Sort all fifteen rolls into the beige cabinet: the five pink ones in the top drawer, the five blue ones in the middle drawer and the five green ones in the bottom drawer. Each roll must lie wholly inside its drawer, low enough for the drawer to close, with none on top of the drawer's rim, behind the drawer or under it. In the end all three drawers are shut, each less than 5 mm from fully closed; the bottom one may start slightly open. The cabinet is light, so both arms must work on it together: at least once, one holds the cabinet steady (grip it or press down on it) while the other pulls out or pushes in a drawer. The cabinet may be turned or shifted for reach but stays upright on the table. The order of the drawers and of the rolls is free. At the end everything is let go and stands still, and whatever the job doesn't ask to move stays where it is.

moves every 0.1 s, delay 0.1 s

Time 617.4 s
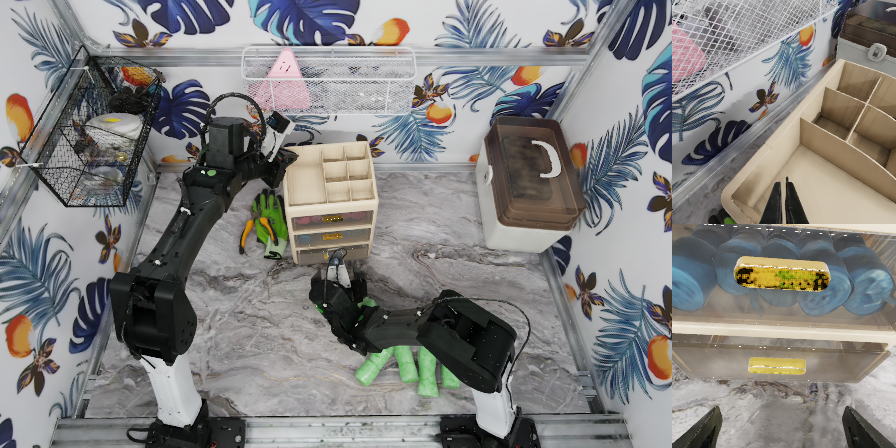C556 R501719367492542591599494511081 L477664407564544563569505428005

R498505499501501504500 L497526495490499502500
R498507499500500504500 L497526495490499502500
R498508498500500504500 L497526495490499502500
R498505499500500504500 L497527495490499502500
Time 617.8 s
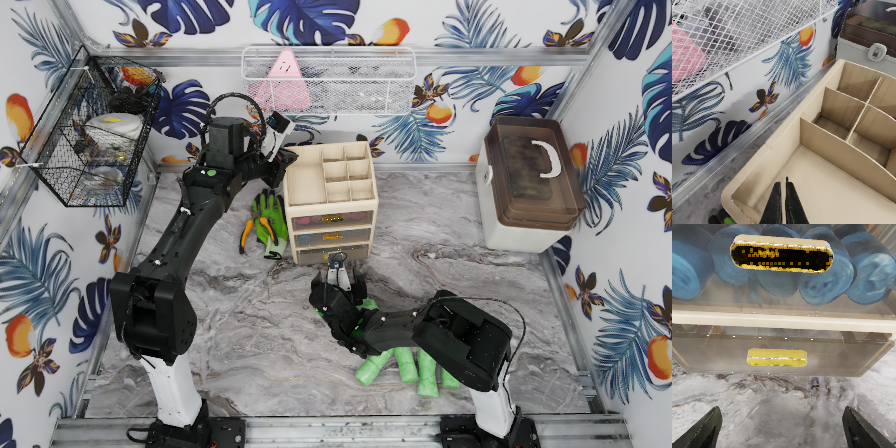C556 R501722366493541591599494511081 L477664407564544563569505428005

R497502500500500504500 L497527495489499502500
R497500500500500504500 L497527495489499502500
R497499501500500504500 L497526495490499502500
R497499501500500503500 L497526495490499502500
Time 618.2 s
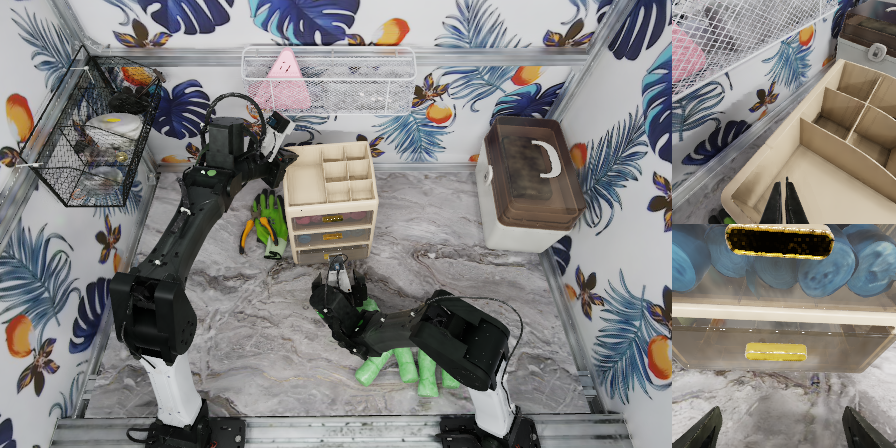C556 R501723366493541591599495510081 L477664407564544563569505428005

R497500501500500503500 L497527495490499502500
R497499501500500503500 L497527495490499502500
R497499501500500503500 L497527495490498502500
R497499501500500503500 L497526495490498502500
R497499501500500503500 L497527495489499502500
R497500501500500503500 L497526495489499502500
R497499501500500503500 L497526495489499502500
R497499501 L497526495490499502500
R498499501 L497526495490499502500
R498499501 L497526495489499502500
